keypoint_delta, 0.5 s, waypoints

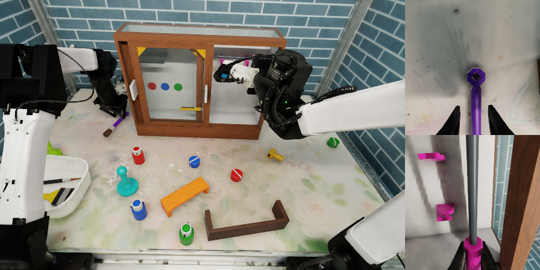R 158 228 554, -1 -10 100, 5 -99 -10, 18. L -306 494 638, 5 98 19, 97 0 -26, 36. Camera 522, 2 68 74, 100 -3 0

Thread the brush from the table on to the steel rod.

R503504459507487498505515501 L503511500500501499500501499
